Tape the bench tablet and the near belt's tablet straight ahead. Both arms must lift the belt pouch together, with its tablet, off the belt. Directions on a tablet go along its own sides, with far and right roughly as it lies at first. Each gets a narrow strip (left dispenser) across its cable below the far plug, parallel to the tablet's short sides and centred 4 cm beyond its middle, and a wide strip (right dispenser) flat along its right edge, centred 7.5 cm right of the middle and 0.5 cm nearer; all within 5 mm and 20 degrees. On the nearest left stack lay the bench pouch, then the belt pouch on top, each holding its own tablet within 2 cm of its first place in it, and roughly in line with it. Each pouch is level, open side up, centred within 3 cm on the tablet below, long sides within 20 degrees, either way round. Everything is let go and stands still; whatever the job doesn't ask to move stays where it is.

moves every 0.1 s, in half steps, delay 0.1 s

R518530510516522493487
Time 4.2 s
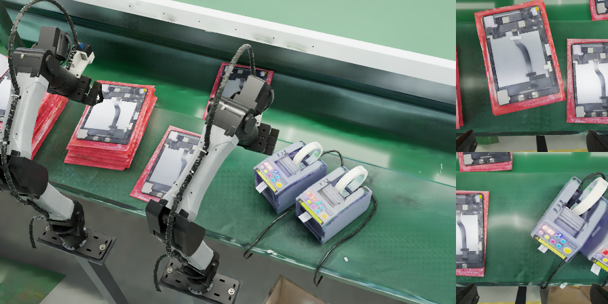C554 R512726422517589543594498467093 L403726463516589543593501465093

R537558520530544484487
R531592507532554484480
R526590501534556483486
R527588499534556483479
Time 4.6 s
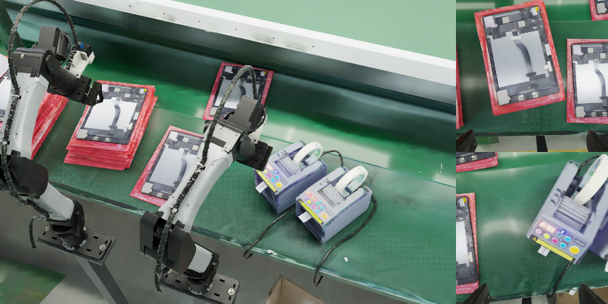C554 R513741420525587543588498453071 L403726463516589543593501465093

R525594499534556485486
R525596499533556487480
R525596499533556487486
R521596498533552487480
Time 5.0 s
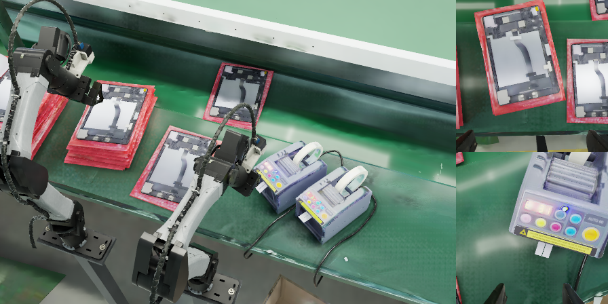C554 R512763416539582542575498434045 L403726463516589543593501465093

R517598497532550486486
R515586497522538490485
R515570497514528493491
R527524510508518493495
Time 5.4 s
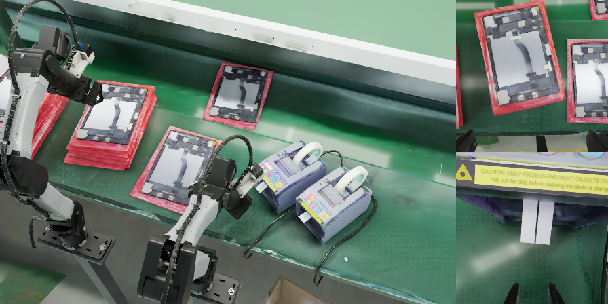C554 R511784413548579538562500422022 L403726463516589543593501465093

R536494514503512495500
R532478515503508495500
R524472513505506495500
R514478513505502495500
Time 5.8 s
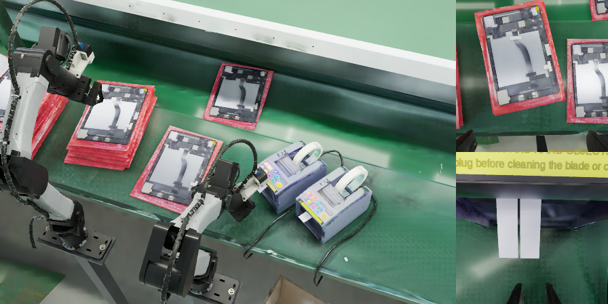C554 R514787413550579535558499418020 L403726463516589543593501465093

R511482508
R511484508
R511484508
R511484508
R511484508
R511484506
R509486506
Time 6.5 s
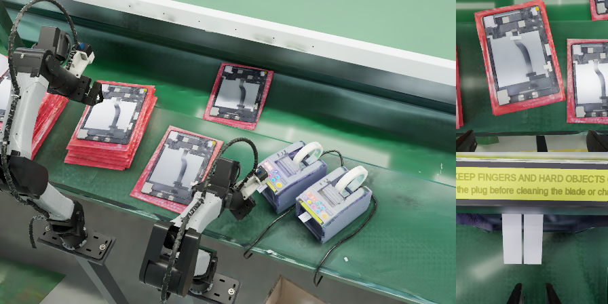C554 R514786414550579535558500418020 L403726463516589543593501465093

R506492501
R504494501
R504494501
R504494501
R504494501
R504494501
R504494501
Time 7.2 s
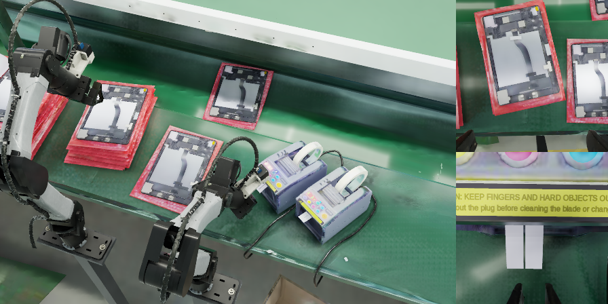C554 R515786414551578536557500418020 L403726463516589543593501465093

R504496499
hold
hold
hold
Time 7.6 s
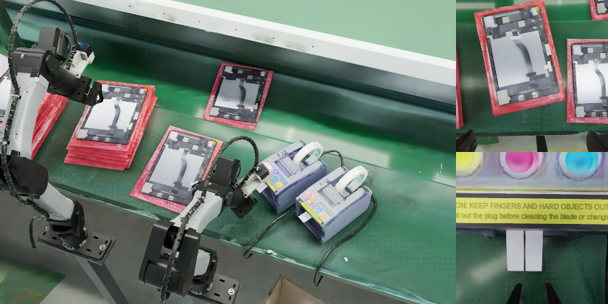C554 R515785415552578536557500418020 L403726463516589543593501465093

R504494501
R507488504
R511484506
R509486504
R507492504
R505494503495498503500
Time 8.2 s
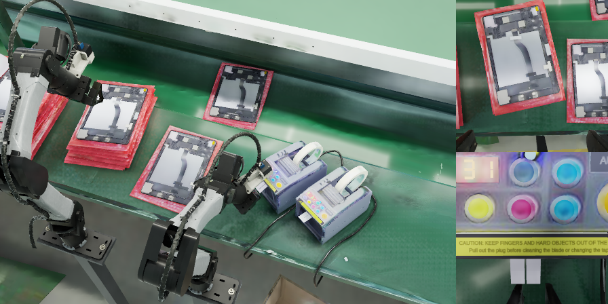C554 R517781416553576537556500417020 L403726463516589543593501465093

R504494503495496503500
R504492503495496503500
R500496502497496505500
R499498504
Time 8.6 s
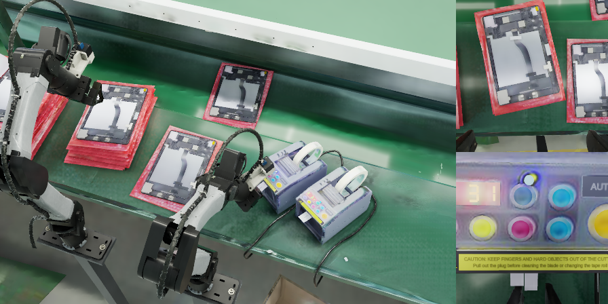C554 R519780417553577535557499418020 L403726463516589543593501465093

R499498504
R499498504
R499498504
R499498504
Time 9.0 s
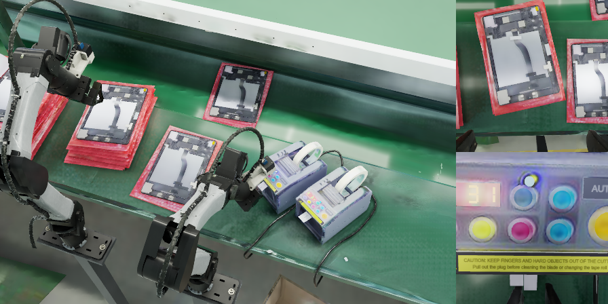C554 R519780417552578535557498418020 L403726463516589543593501465093

R499498504
R499498504
R499498504
R499500504
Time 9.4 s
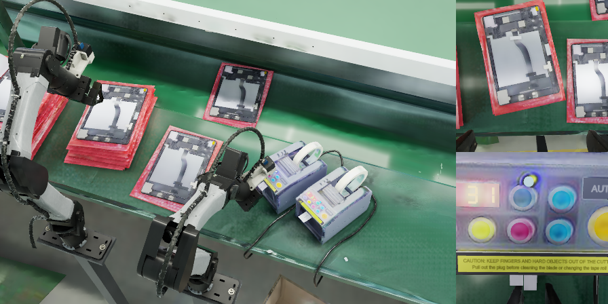C554 R519780417552578535557499418020 L403726463516589543593501465093

R499500504
R499500504
R499500504
R499500504502500500495
R499498504502500500495
R499498504502500498495
R500498502500500498495
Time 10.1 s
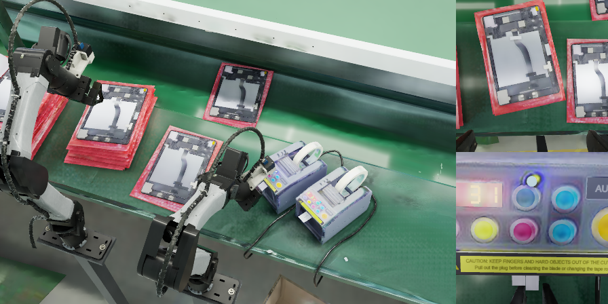C554 R519780417551578536558500418015 L403726463516589543593501465093

R502498502500502498495
R502498500500502498495
R502498500500502498495
R502498500500502498495
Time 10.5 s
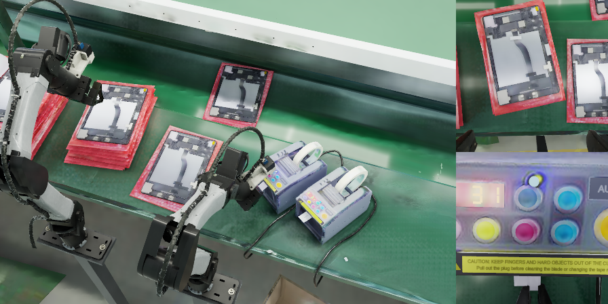C554 R519780417551578536558500419008 L403726463516589543593501465093

R502498500500502498495
R502498500500502498495
R498504491496502499508
R492510480491502502500
R491512476489500504500
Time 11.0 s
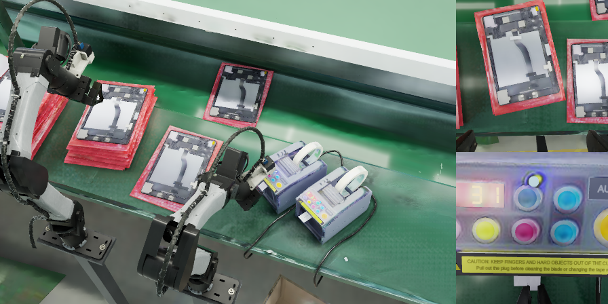C554 R519780417551578536558500418008 L403726463516589543593501465093

R489514473487500505500
R486514470487500505500
R482516470486500507500
R478518467486498509500
R475520464483498511500
R473522464485496513500
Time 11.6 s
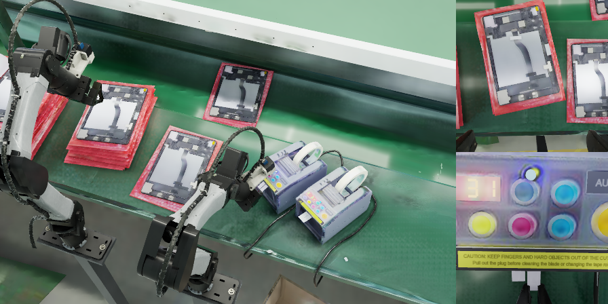C554 R518780416550580534558498419008 L403726463516589543593501465093

R472522468487496514500
R475518474490496510500
R482514480492498509500
R485514483492498507500
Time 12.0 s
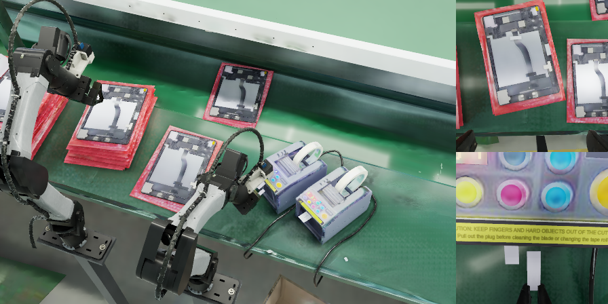C554 R516781413547582531559497419008 L403726463516589543593501465093

R486512487494498507500
R486512487495498505500
R488510487495498505500
R488510487495498505500
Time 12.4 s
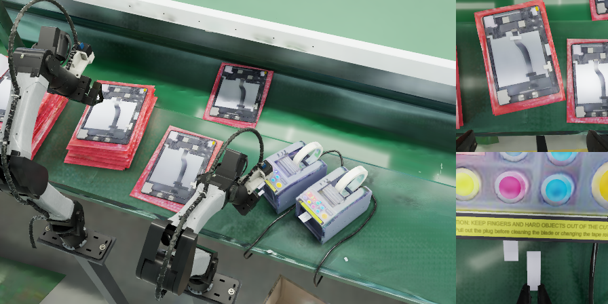C554 R516781413546583531559497419008 L403726463516589543593501465093

R488510487495498505500
R488510487495500505500
R488510487495500505500
R488510487495498503500
R490510490
R490510490
R490510488
R490508488
R490508490
R490510490
R490510490
R468516495491478506500
R445520501484458507500
R435522509482446507500
R432522512480440506500
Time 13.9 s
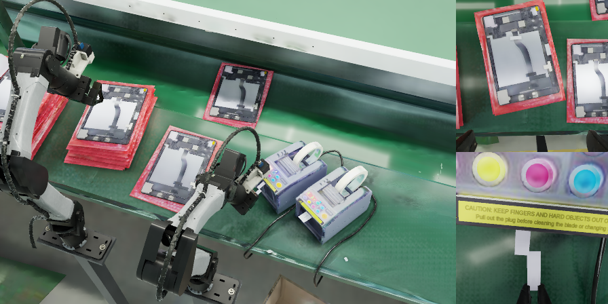C554 R513782414543584533566496425008 L403726463516589543593501465093

R436520511481442504500
R438520514481442502500
R439518516483442503500
R441516518483444503500
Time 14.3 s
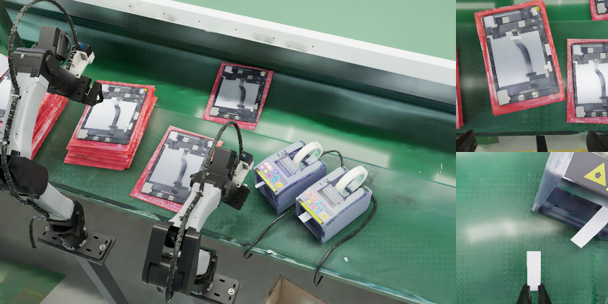C554 R504783418532586539584492447008 L403726463516589543593501465093

R443514521485444503500
R442512523485442503500
R442512523485442503500
R444512523487440503500
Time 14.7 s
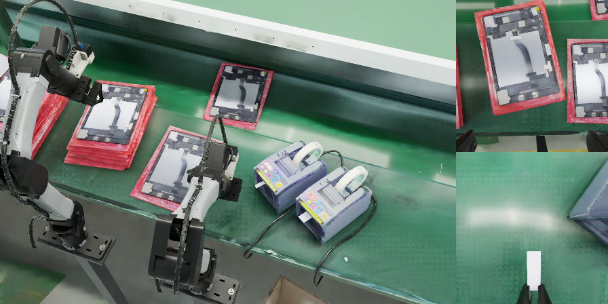C554 R498784423523588541595489470008 L403726463516589543593501465093

R444512523487440503500
R444514523487440503500
R444512525487440503500
R444512525487440503500
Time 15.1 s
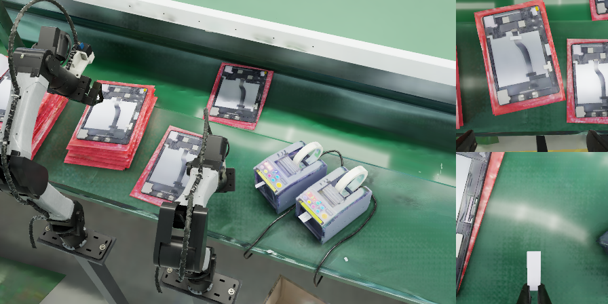C554 R492784428512591541599488497008 L403726463516589543593501465093

R446512523485440503500
R446512521485440503500
R447514520483440505500
R448516516483440505500
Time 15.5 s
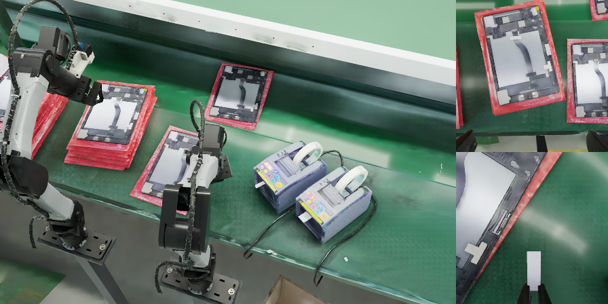C554 R486784435502592539596487524008 L403726463516589543593501465093

R449518512480440506500
R447518509480440506500
R447516507478440506500
R445516507478440506500
